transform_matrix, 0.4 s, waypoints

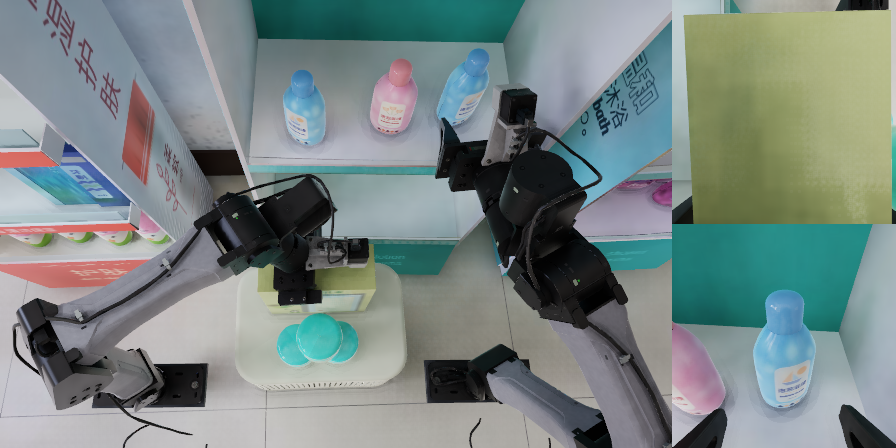R 325 -219 426, 97 9 -24, 10 -100 1, 82. L 176 -1 217, -2 -38 -92, -100 0 2, 91. Camera -11 -11 955, 34 -3 -94, -1 -100 3
right matrix: 0.243 0.096 0.965 0.325 0.031 -0.995 0.091 -0.219 0.970 0.008 -0.245 0.426; gripper: 0.082
left matrix: 0.005 -1.000 -0.021 0.176 -0.925 0.004 -0.380 -0.001 0.380 0.021 -0.925 0.217; gripper: 0.091

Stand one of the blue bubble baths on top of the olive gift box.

right matrix: 0.246 0.093 0.965 0.384 0.033 -0.996 0.087 -0.215 0.969 0.011 -0.248 0.410; gripper: 0.081
left matrix: 0.002 -1.000 -0.009 0.178 -0.926 0.002 -0.378 -0.002 0.378 0.009 -0.926 0.218; gripper: 0.092
